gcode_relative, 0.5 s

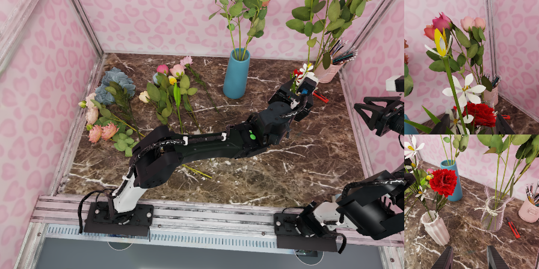R 282 -390 317, 75 54 -38, 58 -82 -1, 36. L 326 -219 332, 86 -50 9, -48 -86 -17, 48. Camera -122 28 871, 46 3 -89, 6 -100 0

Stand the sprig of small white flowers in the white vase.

T1 G91 G1 X0.0 Y0.0 Z0.0 A0.0 B0.0 C0.0 S36.8
T2 G91 G1 X-1.6 Y-0.1 Z-56.6 A0.4 B-1.2 C0.0 S7.4
